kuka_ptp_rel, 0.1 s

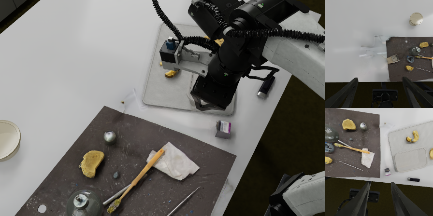R joints -20 77 77 -77 -6 -28, 251 -290 204, 25 3 -97, 16 -99 1, 46. L joints 14 77 99 -85 6 11, 270 271 314, 47 2 -88, 3 -100 0, 94. Camera 119 76 776, 28 -44 -85, -84 -53 0

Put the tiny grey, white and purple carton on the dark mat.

R: PTP_REL {A1 -1.03, A2 0.55, A3 -2.38, A4 1.46, A5 0.24, A6 -2.54}
R: GRIP(45.8)
